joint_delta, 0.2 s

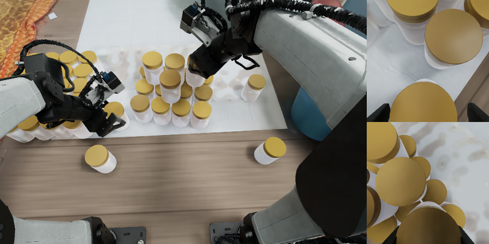R joints 7 100 87 -47 -22 -35, 422 -68 179, 41 42 -81, 73 -68 2, 54. L joints 16 92 56 -39 32 62, 329 180 76, 35 -45 -82, -77 -63 2, 83. Camera 50 -3 550, 46 -4 -89, -4 -100 2

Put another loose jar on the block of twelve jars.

R502517502504504506488 L498498497516489495501
